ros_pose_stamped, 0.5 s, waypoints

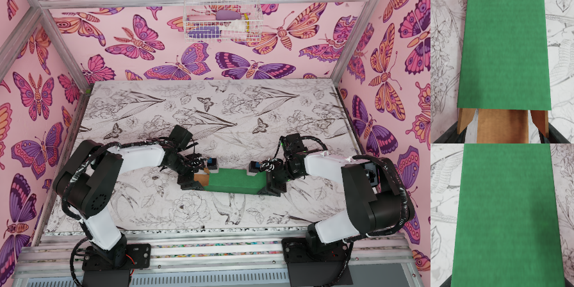R 222 -161 30, 8 59 -81, 99 -11 2, 67. L 245 41 36, -5 -57 -82, -99 10 -2, 74. Camera -156 9 877, 54 -2 -84, -4 -100 0
right_pose: {position: {x: 0.2216, y: -0.1608, z: 0.0300}, orientation: {x: -0.707, y: -0.635, z: -0.237, w: 0.202}}
right_gripper: {position: 0.0670}
left_pose: {position: {x: 0.2449, y: 0.0409, z: 0.0364}, orientation: {x: 0.636, y: -0.710, z: 0.208, w: 0.218}}
left_gripper: {position: 0.0737}

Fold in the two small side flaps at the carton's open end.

right_pose: {position: {x: 0.2215, y: -0.1608, z: 0.0300}, orientation: {x: -0.706, y: -0.636, z: -0.237, w: 0.202}}
right_gripper: {position: 0.0626}
left_pose: {position: {x: 0.2449, y: 0.0411, z: 0.0353}, orientation: {x: 0.635, y: -0.712, z: 0.205, w: 0.218}}
left_gripper: {position: 0.0365}
